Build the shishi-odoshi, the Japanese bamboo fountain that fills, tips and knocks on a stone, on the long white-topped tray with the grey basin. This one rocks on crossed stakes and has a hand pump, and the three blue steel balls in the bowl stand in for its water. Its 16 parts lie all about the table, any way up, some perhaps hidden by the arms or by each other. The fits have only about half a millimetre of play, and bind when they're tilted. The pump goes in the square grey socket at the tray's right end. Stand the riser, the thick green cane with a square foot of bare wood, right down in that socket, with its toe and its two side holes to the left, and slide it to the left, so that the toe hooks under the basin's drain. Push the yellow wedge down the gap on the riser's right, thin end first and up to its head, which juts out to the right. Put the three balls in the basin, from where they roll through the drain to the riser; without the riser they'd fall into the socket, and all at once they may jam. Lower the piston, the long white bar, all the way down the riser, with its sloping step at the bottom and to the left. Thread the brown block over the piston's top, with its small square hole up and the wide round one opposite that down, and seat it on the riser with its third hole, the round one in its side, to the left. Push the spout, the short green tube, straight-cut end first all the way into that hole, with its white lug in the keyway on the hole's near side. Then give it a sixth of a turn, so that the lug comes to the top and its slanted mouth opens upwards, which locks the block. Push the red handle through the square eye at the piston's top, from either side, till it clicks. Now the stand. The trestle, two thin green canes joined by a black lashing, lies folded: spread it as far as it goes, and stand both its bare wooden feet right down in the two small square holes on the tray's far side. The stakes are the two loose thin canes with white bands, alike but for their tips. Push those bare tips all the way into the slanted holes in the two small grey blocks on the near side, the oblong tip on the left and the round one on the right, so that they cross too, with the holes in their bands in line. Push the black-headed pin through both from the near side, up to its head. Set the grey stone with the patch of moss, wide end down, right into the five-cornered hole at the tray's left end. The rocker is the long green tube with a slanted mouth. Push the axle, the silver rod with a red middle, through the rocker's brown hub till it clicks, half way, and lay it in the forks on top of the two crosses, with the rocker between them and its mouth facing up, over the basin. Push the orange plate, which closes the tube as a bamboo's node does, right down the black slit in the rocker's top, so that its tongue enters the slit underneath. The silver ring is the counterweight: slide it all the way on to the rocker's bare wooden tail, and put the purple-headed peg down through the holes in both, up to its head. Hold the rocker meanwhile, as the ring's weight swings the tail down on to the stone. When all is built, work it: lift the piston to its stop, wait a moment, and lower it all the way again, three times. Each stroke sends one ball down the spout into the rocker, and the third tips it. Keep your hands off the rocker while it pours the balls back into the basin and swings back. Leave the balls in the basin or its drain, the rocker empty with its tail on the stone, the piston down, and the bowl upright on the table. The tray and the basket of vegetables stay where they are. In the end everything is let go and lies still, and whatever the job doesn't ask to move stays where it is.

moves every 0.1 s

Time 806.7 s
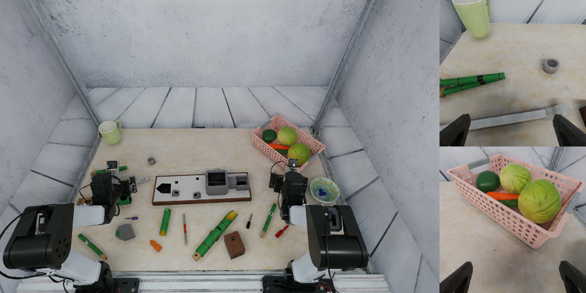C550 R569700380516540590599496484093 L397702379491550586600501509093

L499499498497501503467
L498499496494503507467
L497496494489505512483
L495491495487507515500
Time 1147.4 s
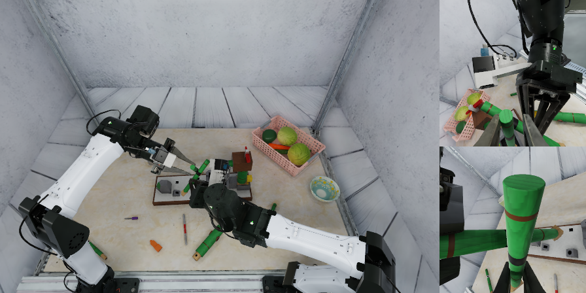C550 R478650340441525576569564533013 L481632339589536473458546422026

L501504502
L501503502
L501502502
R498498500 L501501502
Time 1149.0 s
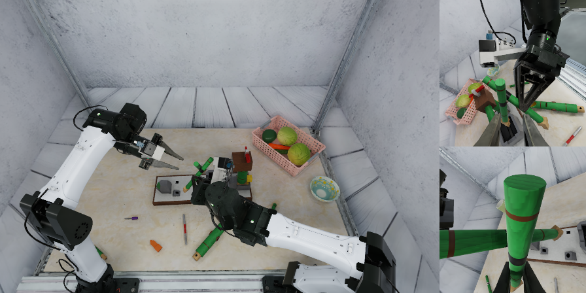C550 R480649343444524579569566529013 L472632344590538477461542418026

R495504494500496497490 L495497495
R496504495500497497490 L496496495
R498504498500498498490 L496496495
R499504499 L497496494
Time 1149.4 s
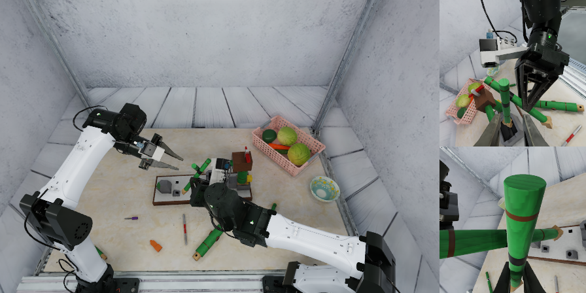C550 R478649341442524577569565532013 L472632343589539477461543419026

R500503499 L497496494
R500503500 L498497495
R500503500 L498498496497500501500
R500503500 L498500497496500501500
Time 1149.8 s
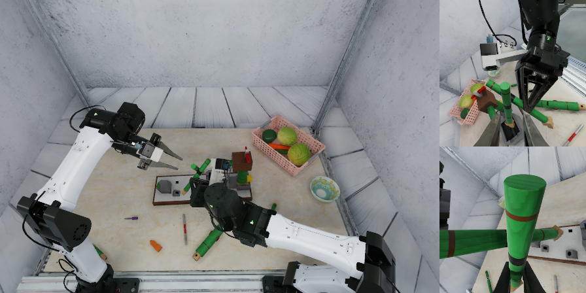C550 R478650341441525577569565532013 L472630343589539478461546420026

R500502500 L498502497495500501500
L498504497494500501500
L498504497494500501500
L499504497494500502500
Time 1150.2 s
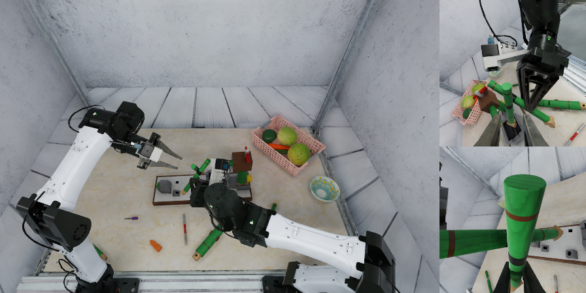C550 R478650341441525577569565532013 L472630343590539479461547421026

L499504496494500502500
L499503496493500502500
L499503496494500502500
L499503496494500502500
L499503496494500502500
L499503495494500502500
L499502495494500501500
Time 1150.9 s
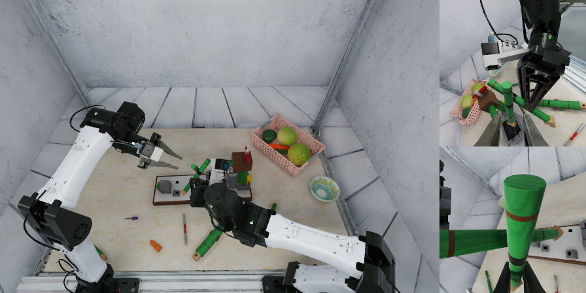C550 R478650341441525577569565532013 L472630343589539478461546421026

L498501494494500501500
L498501494495500501500
L499501494495500501500
R500500500 L498501494495500501500
L499501494495500501500
L498501494495500501500
L498500494495500501500
R501498500 L499500494495500501500
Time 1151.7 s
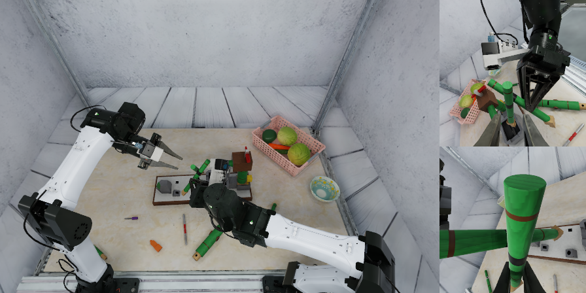C550 R478650341441525577570564532013 L472631343589539478461545420026

L498499494496500501500
L499500494496500501500
R500498500 L499499494496500501500
R500498500 L498499494496500501500
R500498500 L498499494496500501500
R500498500 L499499494496500501500
R500498500 L499499494496500501500
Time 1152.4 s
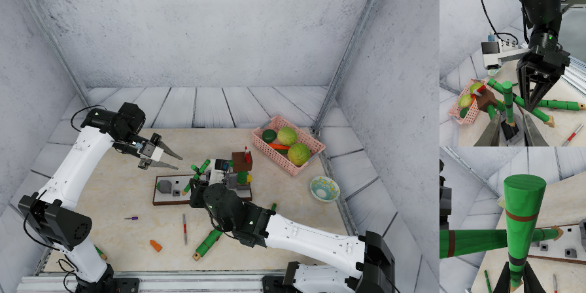C550 R478650341442525577570564532013 L472631343589539478461545420026

R500498500 L499499494497500501500
R500498500 L498499494497500501500
R500498500 L499499495497501501500
R500498500 L499499495497501501500
R500498500 L499499496498500501500
L499500499499500500500
R500498500 L500500501500500500500
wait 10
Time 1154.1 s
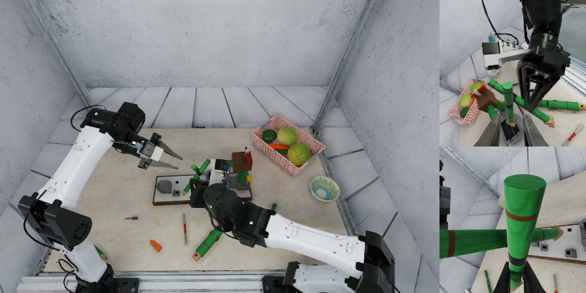C550 R478650341442525577570564532013 L472631343589539478461545420026

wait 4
L492500498498496502500
L483499496497491504500
L472497493495485506500
L463493490496480508500
R497507507497504499490 L461491490498477509500
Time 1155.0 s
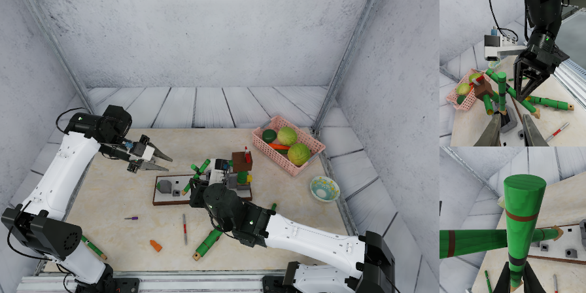C550 R478650341442525577570565531013 L464629341590541487471536411026

R493514515495508498490 L461494492498476510500
R488525524491513496490 L464498497498476509500
R487538530489516493490 L466500502498476509500
R492536525490515493490 L474503505499481507500
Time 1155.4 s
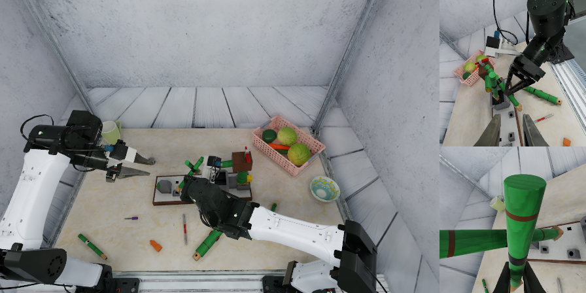C550 R472655347450532580574565520013 L453626336588547505490529405026

R496535526490516493490 L476502506500481507500
R497534529491519494490 L475502506501481506500
R497531528492518494490 L476501506502482506500
R497538529492519493490 L475499506503481506500
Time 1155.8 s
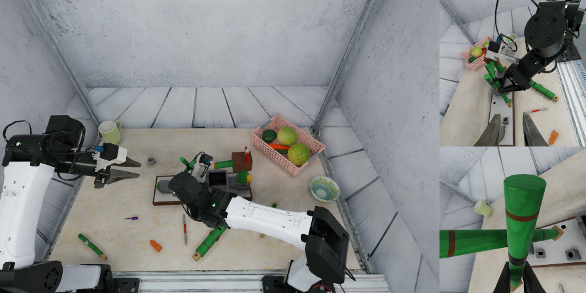C550 R468661353461539583577563506013 L447626335585550515504523403026

R499542529492520491490 L475499506503480506500
R499538529494520492490 L476500507502481506500
R500541530495520491490 L476499507503481505500
R501542530495521490490 L475499508503480505500
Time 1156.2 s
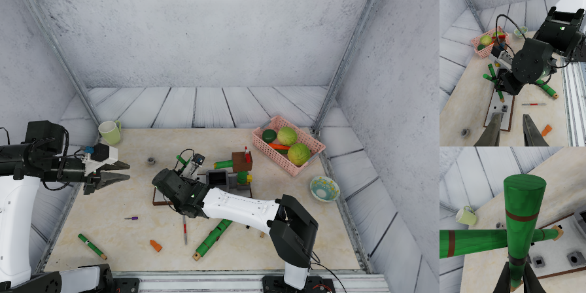C550 R463671363479547586580559487013 L440625333580553529522519404026

R502540530496520489490 L475499508503481505500
R502542530497521488490 L475498507503481505500
R504545528497521487490 L475498508503480505500
R505544528498520487490 L475498507503480505500
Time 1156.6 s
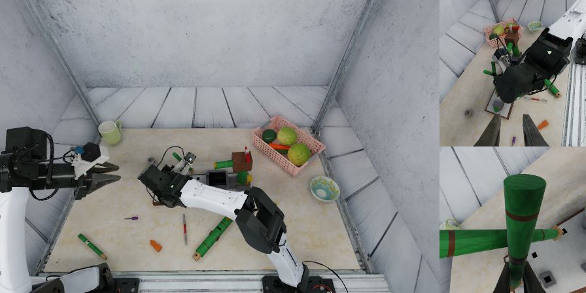C550 R457679372496549587579555472013 L434624332573555541538516409026

R508548525498519486490 L474498505503479505500
R511551523499518486490 L471497505502477504500
R514543517499514487490 L475499507502480504500
R516541510499511488490 L473498507502479504500
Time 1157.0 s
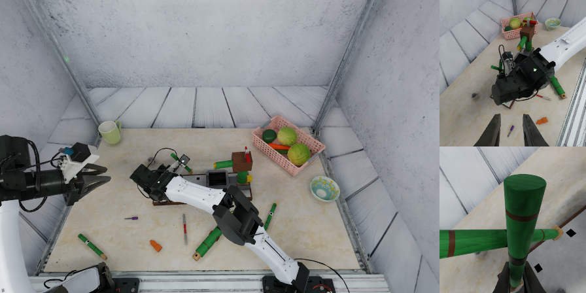C550 R454689379509549587577552463013 L428623331564557552554515417026

R518538506499508489490 L471498505502477504500
R515528504500506491490 L466500506501473504500
R514523504499505492490 L465503506501472504500
R514518503499504492490 L463514511499473503500
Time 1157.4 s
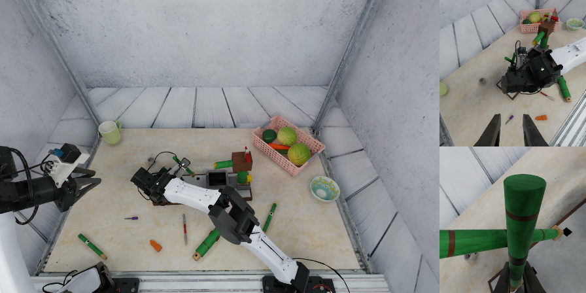C550 R455695380514549586577549459013 L421624329550559563573510432026

R514516503499503492490 L459523518498473504500
R514516503499503492490 L464517522501480505500
R514517502499503492490 L462516528504482508500
R513517502499503492490 L458516535507483510500
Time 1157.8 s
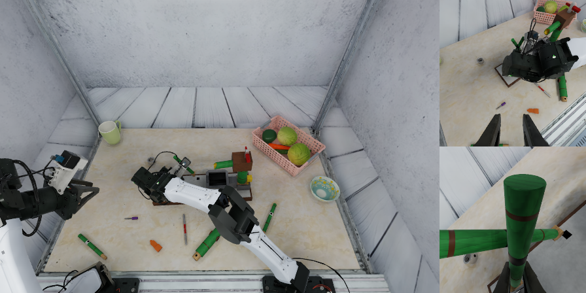C550 R456695381516548586577548458013 L416634327543566561584496446026

R510515500499502494490 L455522538507482511500
R506510499499501496490 L460509536511486513500
R503504498 L458508537512485514500
L456510539512485514500
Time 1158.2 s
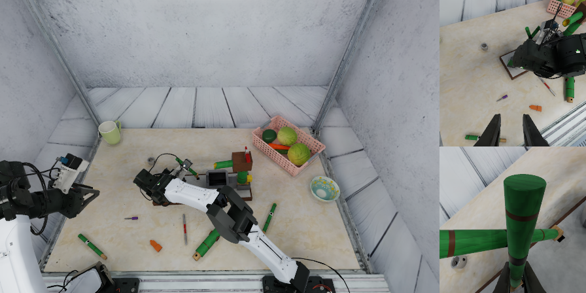C550 R458698381520548585578545457013 L410645331537571559589490456026

L453519541510483513500
L458508538512486514500
L456507539513485514500
L454509540513484515500
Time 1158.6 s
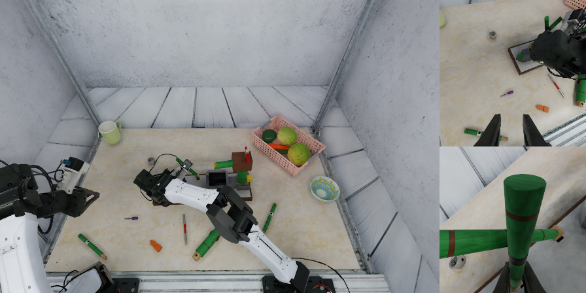C550 R458699381520548585578544457013 L405655334531575558593487467026

L451518541511482514500
L456507538512485514500
L455505540513485514500
L455504541514486514500
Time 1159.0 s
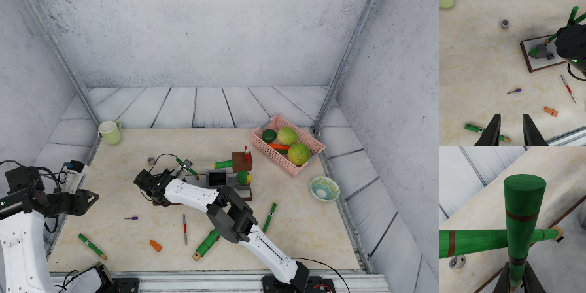C550 R458699381520548585578544457013 L399664337525579556596485478026

L455508539513486514500
L456505538513487514500
L460496536515489515500
L462493535515490515500
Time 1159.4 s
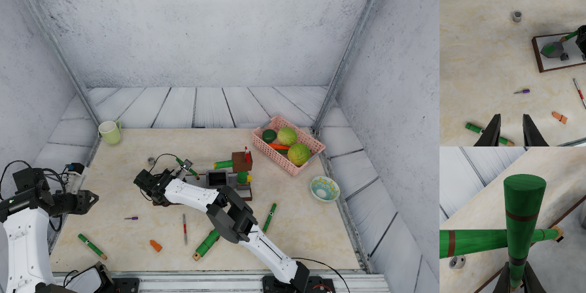C550 R458699381520548585578544457013 L395671339521581554598485486026

L464492533515490515500
L465493533515491514500
L467493532515492514500
L468491532515493514500
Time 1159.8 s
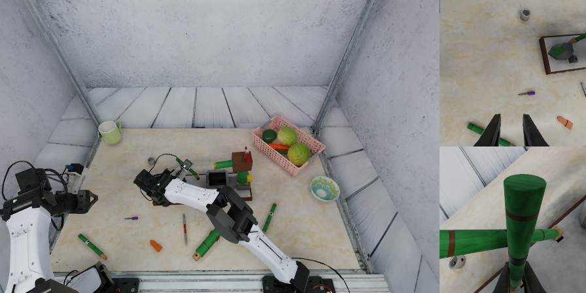C550 R458699381520548585578544457013 L392674341517582554599486491026

L468490531515493514500
L468490531515493514500
L469490530515493513500
L470488529515494513500
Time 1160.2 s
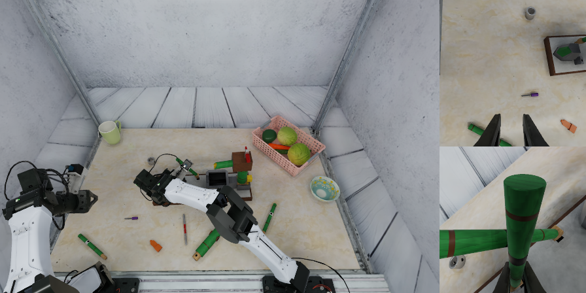C550 R458699381520548585578544457013 L391676342516583554599486494026

L472485529515495514500
L472484528515495514500
L473484528515495514500
L474483528516496513500
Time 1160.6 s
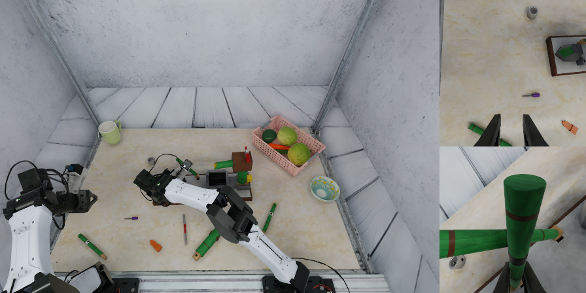C550 R458699381520548585578544457013 L390677342514583554599486495026

L474483528516496513500
L476483527516497513500
L478482525515497512500
L481481524514498511500
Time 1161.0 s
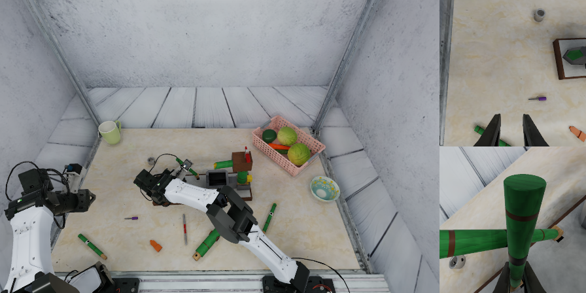C550 R458699381520548585578544457013 L388677344509583556600491497026

L484480522514499509500
L487482520512500507500
L490484517510500506500
L493488514508501505500
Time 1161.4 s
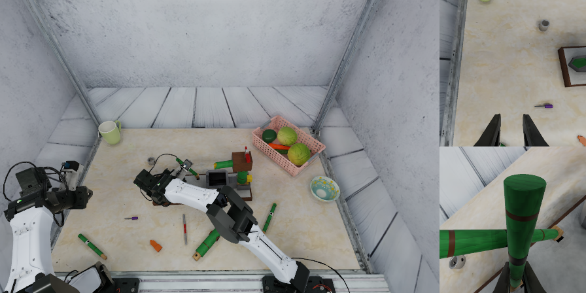C550 R458699381520548585578544457013 L385675346505580560600495498026

L495490511507501504500
L497492508505501503500
L499495505503501501500
L500498502
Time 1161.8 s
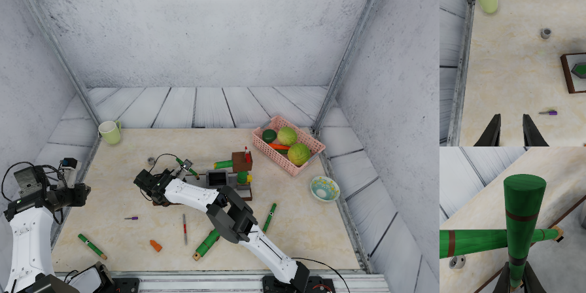C550 R458699381520548585578544457013 L384673349503576565600498498026

hold
hold
hold
R500499499
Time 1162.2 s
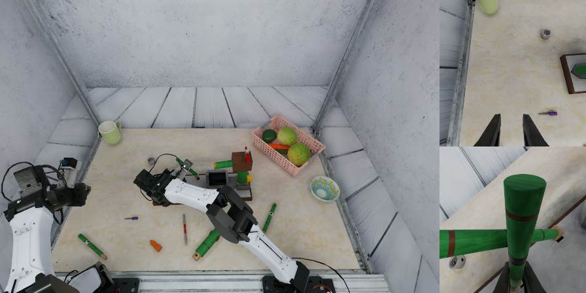C550 R458699381520548585578544457013 L384672349503576565600498498026

R500500498501499499490
R500500498
R500498499
R499495501
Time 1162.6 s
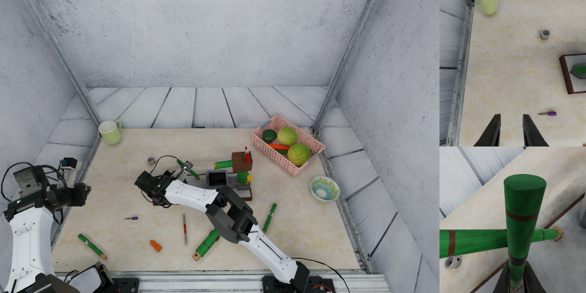C550 R459701380521548585579544456013 L384672349503576565600498497026

R499496501
R500499500
R500501500
hold
